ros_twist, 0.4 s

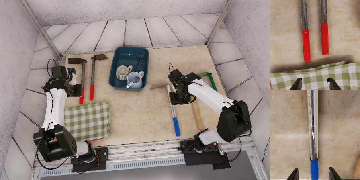R 227 -205 107, -1 1 -100, 0 -100 -1, 43. L 325 350 168, 40 -3 -92, -6 -100 1, 44. Camera -127 45 960, 48 -2 -88, -8 -100 -2

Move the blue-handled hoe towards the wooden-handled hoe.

right_twist: {linear: {x: -0.001, y: 0.001, z: -0.001}, angular: {x: 0.00, y: 0.00, z: 0.00}}
right_gripper: {position: 0.044}
left_twist: {linear: {x: 0.000, y: 0.000, z: 0.000}, angular: {x: 0.00, y: 0.00, z: 0.00}}
left_gripper: {position: 0.044}
